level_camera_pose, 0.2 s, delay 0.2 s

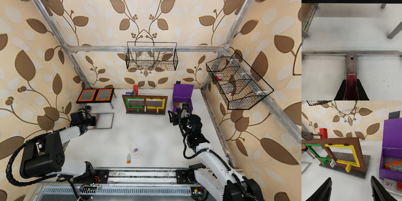R 147 599 394, -41 21 89, 90 26 36, 62. L -446 743 429, -3 67 74, 100 1 4, 14. Camera 801, 0 78 63, 100 0 0
R537650349459521589590526536062 L388686357497567574600501504014

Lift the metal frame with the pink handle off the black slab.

L388687358497567574600501504000
